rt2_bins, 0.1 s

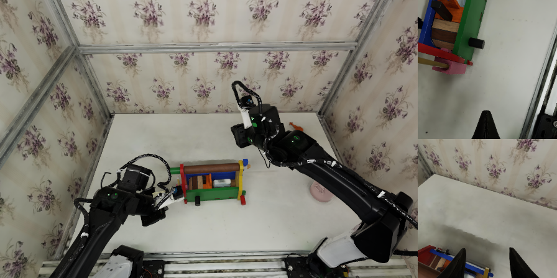R 370 -59 312, 80 31 -52, 37 -93 2, 50. L 160 199 148, 26 -41 -88, -94 -32 -13, 0. Camera -149 59 875, 64 -2 -77, -2 -100 0

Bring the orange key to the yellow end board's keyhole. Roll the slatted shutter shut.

0 133 119 124 128 128 130 121 125 125 127 133 127 127 255
